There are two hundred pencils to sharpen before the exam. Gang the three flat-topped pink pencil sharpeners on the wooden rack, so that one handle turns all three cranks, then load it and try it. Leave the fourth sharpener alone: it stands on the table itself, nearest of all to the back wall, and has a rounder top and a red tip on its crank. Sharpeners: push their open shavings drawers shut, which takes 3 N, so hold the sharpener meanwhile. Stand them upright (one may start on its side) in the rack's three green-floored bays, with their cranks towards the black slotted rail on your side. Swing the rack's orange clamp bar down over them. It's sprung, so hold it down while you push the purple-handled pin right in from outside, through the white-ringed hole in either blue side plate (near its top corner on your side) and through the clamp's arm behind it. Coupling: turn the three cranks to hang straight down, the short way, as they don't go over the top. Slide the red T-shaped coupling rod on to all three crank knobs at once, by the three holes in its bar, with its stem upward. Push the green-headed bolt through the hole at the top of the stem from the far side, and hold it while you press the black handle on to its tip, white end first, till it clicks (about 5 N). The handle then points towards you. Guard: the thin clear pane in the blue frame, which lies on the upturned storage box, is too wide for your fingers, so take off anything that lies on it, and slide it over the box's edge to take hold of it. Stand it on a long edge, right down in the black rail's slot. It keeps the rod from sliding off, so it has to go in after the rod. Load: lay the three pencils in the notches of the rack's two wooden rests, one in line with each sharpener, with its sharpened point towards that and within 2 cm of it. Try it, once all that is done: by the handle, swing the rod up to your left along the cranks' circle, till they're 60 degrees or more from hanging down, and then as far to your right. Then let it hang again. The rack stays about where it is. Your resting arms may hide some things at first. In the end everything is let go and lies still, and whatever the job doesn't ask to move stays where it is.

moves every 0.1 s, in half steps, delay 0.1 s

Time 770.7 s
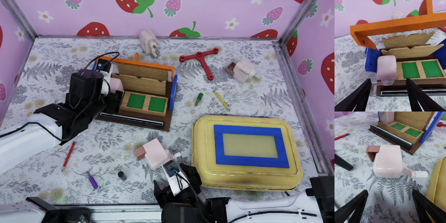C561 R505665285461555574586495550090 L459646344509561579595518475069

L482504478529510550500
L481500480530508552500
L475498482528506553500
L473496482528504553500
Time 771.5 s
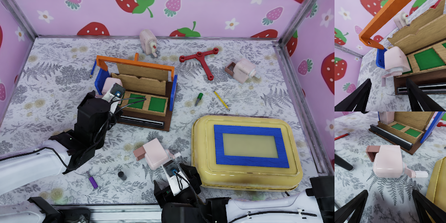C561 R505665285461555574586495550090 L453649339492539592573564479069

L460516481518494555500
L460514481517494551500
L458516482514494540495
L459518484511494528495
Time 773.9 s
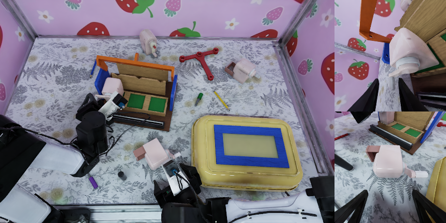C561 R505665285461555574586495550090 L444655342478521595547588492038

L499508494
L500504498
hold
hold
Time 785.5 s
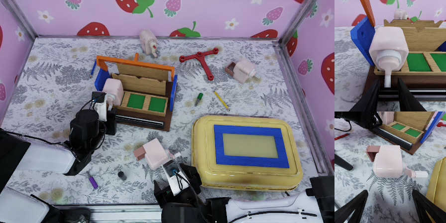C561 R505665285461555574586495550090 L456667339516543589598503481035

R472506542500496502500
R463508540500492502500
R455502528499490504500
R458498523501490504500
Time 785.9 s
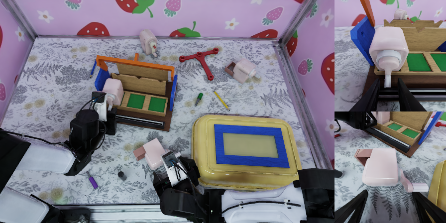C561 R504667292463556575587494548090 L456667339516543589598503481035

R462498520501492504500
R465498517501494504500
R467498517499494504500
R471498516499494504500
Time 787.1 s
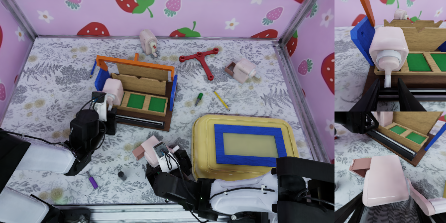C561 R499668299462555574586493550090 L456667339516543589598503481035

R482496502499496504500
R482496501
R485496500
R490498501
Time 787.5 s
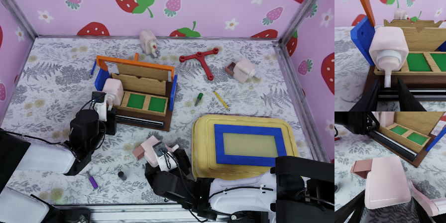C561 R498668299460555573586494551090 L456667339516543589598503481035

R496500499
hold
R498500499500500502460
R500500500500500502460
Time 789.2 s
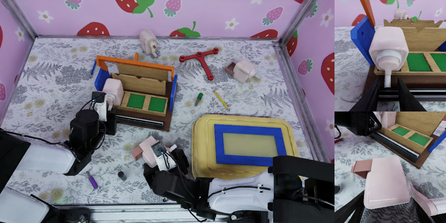C561 R497668299459555573586495552090 L456667339516543589598503481035

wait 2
R501502498505498503500
R499502496510494506500
R501502498517490510500
R500502500522488513500
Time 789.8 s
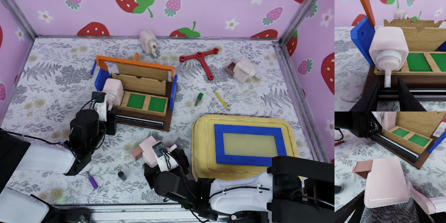C561 R497668299457552573585497552090 L456667339516543589598503481035

R497496503524486514500
R489486507528486520500
R482478511524488523500
R478478512522488521500
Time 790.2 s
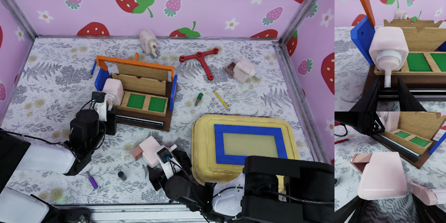C561 R499671298450544575582494557090 L456667339516543589598503481035

R477476514518490520500
R477480514515490517500
R484486508511492512500
R487490505508494508500
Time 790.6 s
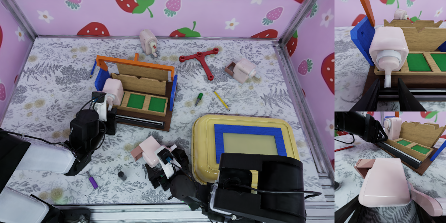C561 R497669300445534576580496560090 L456667339516543589598503481035

R490494502505494505500
R494498501
hold
hold
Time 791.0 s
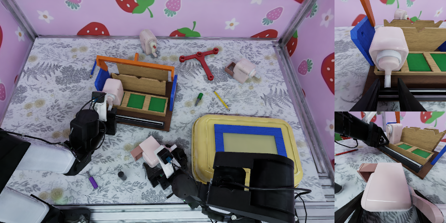C561 R496668300442530576579497561090 L456667339516543589598503481035

R500506500
R500506500
hold
hold
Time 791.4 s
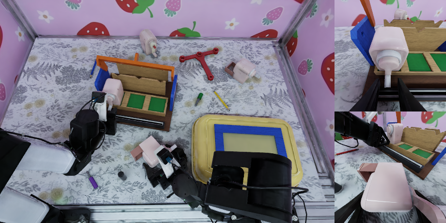C561 R496668300442530576578496562090 L456667339516543589598503481035

R500500500500500500460
R500500500500502500460
R502500500500502500460
R502500500500502500460
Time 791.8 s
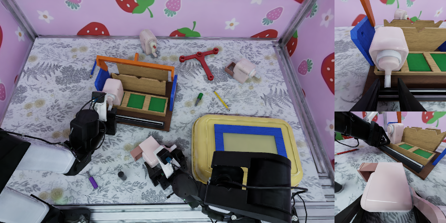C561 R496668300441530575578496562078 L456667339516543589598503481035

R502500500500502500460
hold
R502502501
hold
R503502503
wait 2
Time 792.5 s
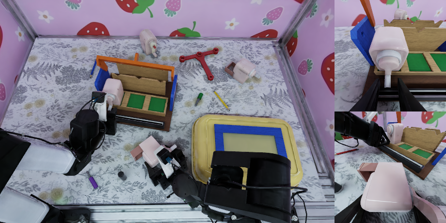C561 R496668300442530576578496562078 L456667339516543589598503481035

hold
hold
hold
R500484498 L497492488
R498468499 L496486476
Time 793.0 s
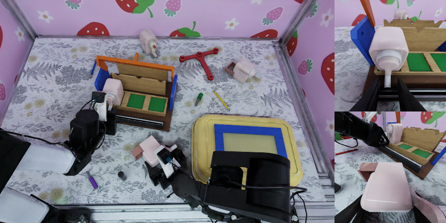C561 R496668300442530576579496562078 L456667339516543589598503481035

R493454498492504500490 L492472459
R485440498484508504490 L490462445
R475444498475516506490 L480452447496498501500
R468458498467522506490 L472452454491496504500
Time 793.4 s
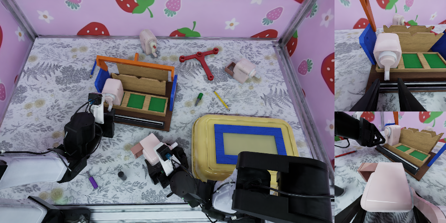C561 R495663301445533577581498559078 L456661334518541589598502480035

R476480496462524504490 L458456455481498507500
R487494497461524500490 L447462456471500509500
R497496495467522500490 L451476463469500510500
R493486498469522502490 L454480458466504513500
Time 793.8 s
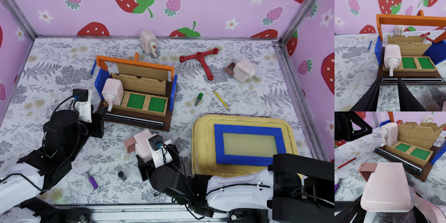C561 R490659302453546576587508549078 L451647330516541590598501482035

R490474501471522507490 L455488452460510514500
R484466502473522509490 L453482452462510512500
R482462502472522511490 L452468450466510511500
R482464502470522512490 L458466447465514509500
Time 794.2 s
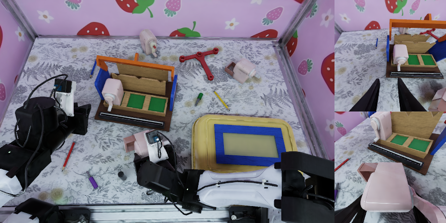C561 R489659303463558573592513536078 L441638326514554583598502482035

R484468500472520511490 L460470448467514508500
R485474498469522510490 L460464446467514506500
R485480500469522508490 L463462443467516506500
R485486500468520506490 L466464447468514506500
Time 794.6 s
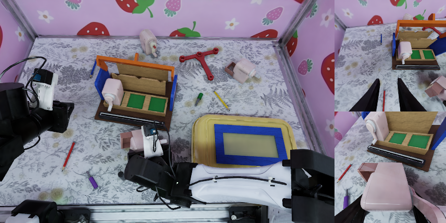C561 R486655304467564569594521526078 L433630322513564576598503481035

R485490500466522505490 L466464447467516506500
R487492497464522503490 L465464445464516505500
R489490497470520504490 L473468449470514504500
R488488495466522505490 L484478454476514502500
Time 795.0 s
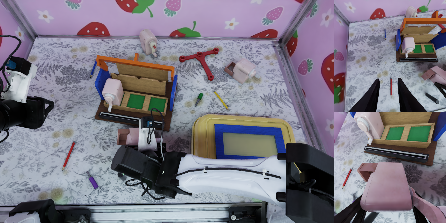C561 R482654306473574562596525512078 L425620318512573567598504479035

R488490495462524505490 L495490456479514499500
R481488497458528505490 L500496467485512500500
R481488497456530505490 L504498476491510498500
R483490492453530504490 L510502481496508499500
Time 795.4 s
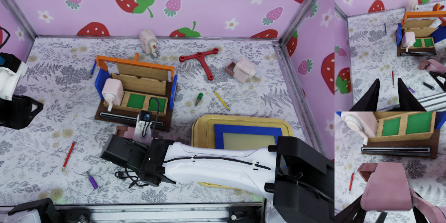C561 R479654307478582553596528496078 L422617314513579560597503475035

R489492488452530504490 L507500488498506499500
R490492486451530502490 L506496490
R490492486451530502490 L504496493
R488490485451528502490 L502496493
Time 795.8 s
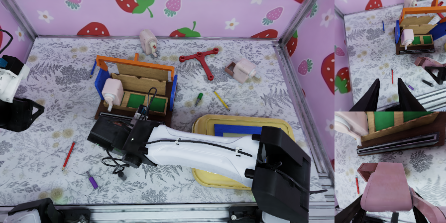C561 R475653309483591538593528475078 L422618313515580558596502473035

R489490482449528503490 L501494498
R489490482449528503490 L501494498
R491490480449530503490 L502494500
R491488480449530501490
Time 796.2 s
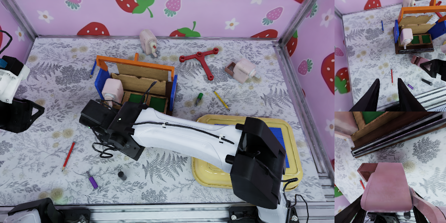C561 R471653311484597521587524456078 L423617312516580558596501472035

R490486478449528501490
R490486478447528501490
R492486475447528501490
R493486473449528501490
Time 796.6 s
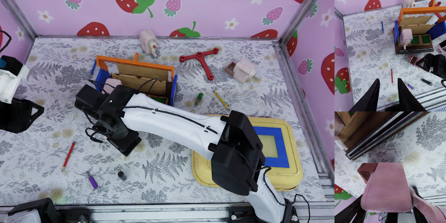C561 R466654313483598503578516440078 L423617312516580558596502472035

R495488472449526501490
R501498471459520500490
R505508472467514498490
R510506473475508498490
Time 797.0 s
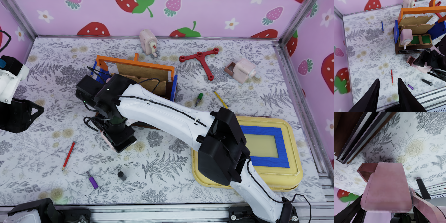C561 R464656313481597488569505428078 L423617312516580558596502472035

R508508475481504499490
R509508477485502498490
R510512481487500499490
R506512484489500499490
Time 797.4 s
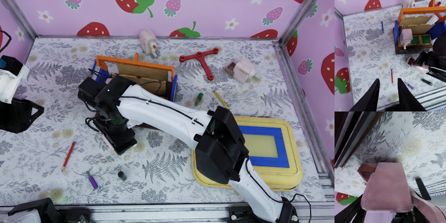C561 R465658312481597484568502427078 L423617312516580558596502472035

R506510484490500501490
R503506487490500501490
R505508486490500501490
R505500486490500501490
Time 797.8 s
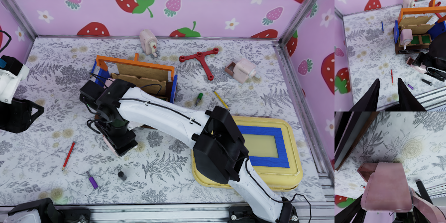C561 R465661312481597484568501427078 L423617312516580558596502472035

R507500486490500501490
R507498486490500501490
R509498485489500499490
R509498485491500498490
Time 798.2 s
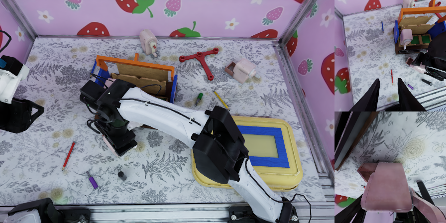C561 R464661312481597484568501427078 L423617312516580558596502472035

R509498485491500498490
R509498485491500498490
R507498488493500498490
R508496490
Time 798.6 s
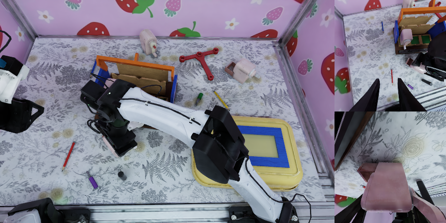C561 R464661312480596482568500427078 L423617312516580558596502472035

R508496492
R505496495
R501496498
R502496500
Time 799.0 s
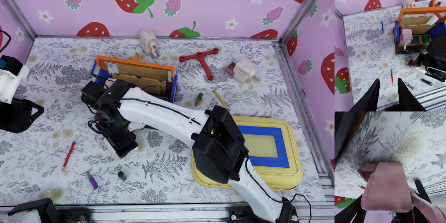C561 R465661310481596480568498427078 L423617312516580558596502472035

R502496500
R502496500
R502496500
R502496500
R502496501
R502496501
R502496500
hold
R500496500500500500514
R500496500500500500513
R500496500500500500512
R497496503
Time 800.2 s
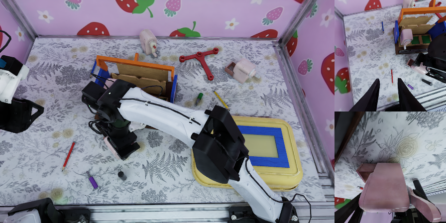C561 R466661310483596479568496427090 L423617312516580558596502472035

R493496504
R493496504
R493496504
R493496506
R498476509
R503458512
R515432517 L516510496502492500500
R528416522502498501500 L532518494502484500500
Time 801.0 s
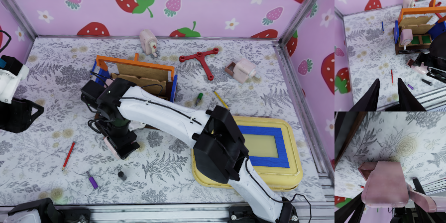C561 R466657311481596480568498426090 L423617313515580559596502473035

R555426529510490499500 L551532489504472501500
R573442535516480496500 L552542487506460500500
R566466524513480495500 L529534491506458500500
R570486532517476494500 L518530498508452500512
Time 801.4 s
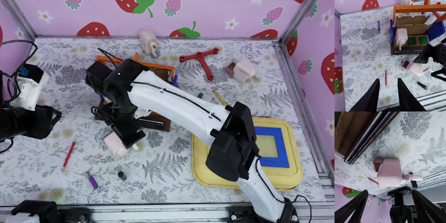C561 R471646316479596484569503428090 L434621310513579560597503476035

R577502534520472491500 L515528500508448500512
R573506535523472492500 L522532497509454502506
R570494548528470497500 L521534495509452502511
R568486555531468500500 L517536496509448502511
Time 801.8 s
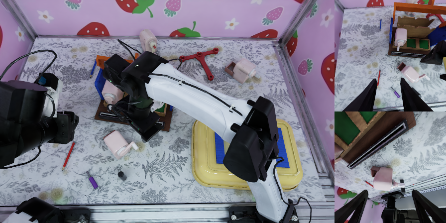C561 R483645319484598488576505435090 L442625309503577564600502492048

R563488552531470498500 L517532496509450502506
R565490554531468498500 L517538496509448504510
R568490555532466498500 L517538494510448506510
R562494550528468497500 L512536491510452506506
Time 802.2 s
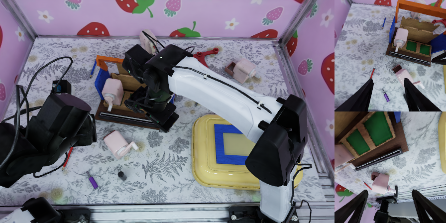C561 R494641325484599498583512446090 L451630308493575565600502509063

R565490554530468496500 L512534489510452506508
R566488556532466496500 L513528486512452505508
R562492550530468496500 L514522488512456507500
R565490554530468496500 L516518490514456507500
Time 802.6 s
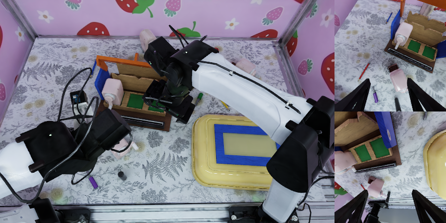C561 R506638332485598509590518460090 L460638307478575563596503529073

R566490556532466496500 L516516490516456506500
R561492553530468496500 L514516488514460507500
R563490554532466496500 L513516486513462509500
R564488556532464496500 L511516487513462509500
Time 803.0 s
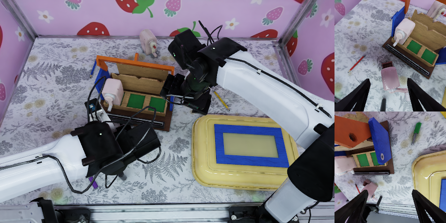C561 R516636337483597518594521472090 L468642306469573562590500544073

R559492553530466495500 L509512487511466512500
R559492555532466496495 L497508488509472512500
R561494555532464496495 L487500489508480515500
R555494552530466496500 L481494490506486515500
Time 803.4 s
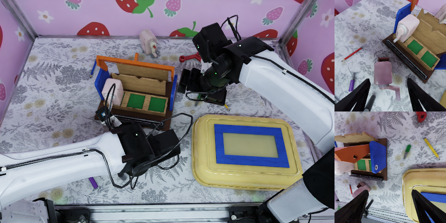C561 R527634343482594527596522486087 L474646306461571559581497558073

R556492556531464498500 L477492491502492518500
R556492556532462498500 L473492492501496518500
R550496551529464499500 L471490493501500518500
R553496553531464498500 L471490493499502519500
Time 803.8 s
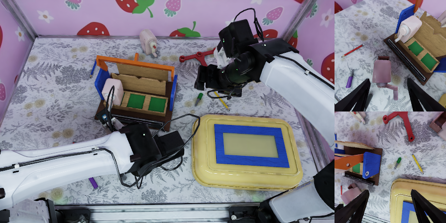C561 R539633349480591536598521500085 L475647306459571558578495562073

R551496555533462500500 L474490494499502519500
R548498550531464498500 L474490494499502519500
R551500553533462500494 L476492494500502516500
R551500555535460499494 L481494497500502515500
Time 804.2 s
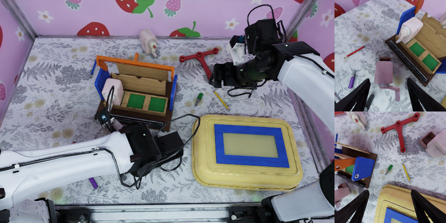C561 R551633355476586544597519516083 L473646305456569558578498562073

R548502552533462500500 L487498497499502511500
R551508555532462498500 L491500498500500506500
R549516556532460498500 L496502499
R544524553529462499500
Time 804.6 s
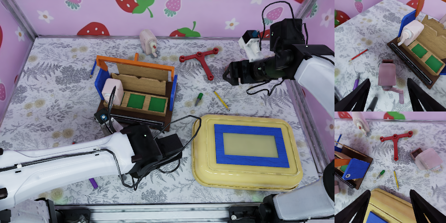C561 R561632359471581551594516529080 L472646305453567558578501562073

R549538554527462499500
R551542553527460499500
R548540552527462499500
R551538555529462499500
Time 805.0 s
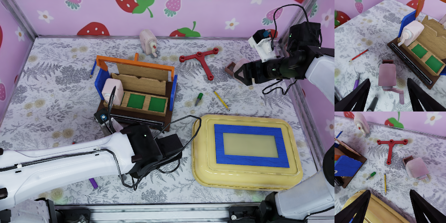C561 R571637365465576555590511542080 L472645305453567558578501562073

R550532559533462500500
R551528561535462499500
R547528556533466500500
R537528548531468500500
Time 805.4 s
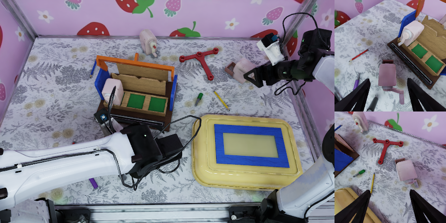C561 R582643370458570557584506554080 L472646305453567558578501562073

R527524543527472501500
R520522538523474500500
R517520533519478501500
R513518528517482502500
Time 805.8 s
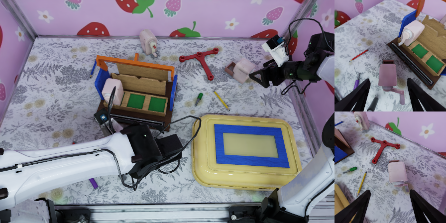C561 R588646374453565559578500562080 L471646305453567558578501562073

R509518520513486503500
R507518519511488503500
R509518520511488503500
R512520522509488504500
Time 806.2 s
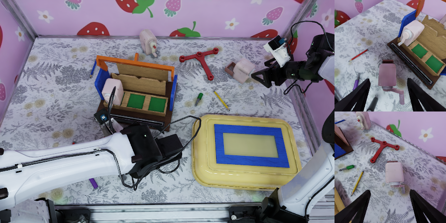C561 R589647375451563560575496566080 L472646305453567558578501562073

R514524521509488504500
R509524518507490504500
R503522512505490505500
R499520511503492505500
